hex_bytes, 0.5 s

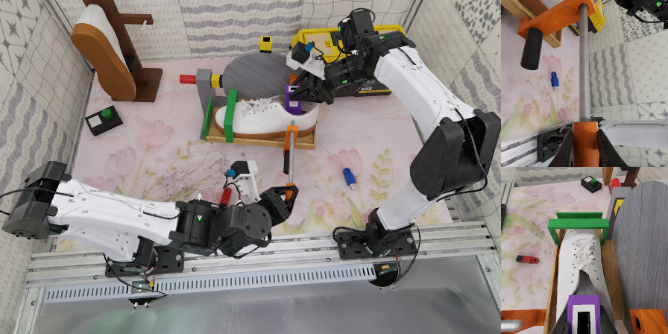R 97 576 522, -80 60 9, 11 -1 99, 24. L 72 607 266, 69 33 65, 47 -88 -5, 21. Camera 833, -2 88 48, 100 2 0

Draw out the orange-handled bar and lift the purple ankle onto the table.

800800800800800800FFF7FF7F67FC800800800FFF
